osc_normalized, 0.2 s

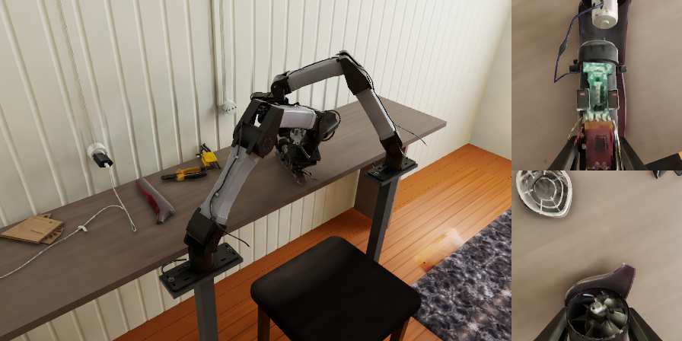R 310 -146 59, 8 -19 -98, -39 -91 15, 53. L 163 -80 61, 47 -11 -88, -38 -92 -9, 37. Camera -690 751 803, 67 -51 -54, -61 -80 0

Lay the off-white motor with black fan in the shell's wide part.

[-0.002, -0.001, -0.043, 0.003, 0.005, -0.005, 0.72, -0.001, 0.002, -0.038, 0.002, 0.004, 0.002, 1.00]
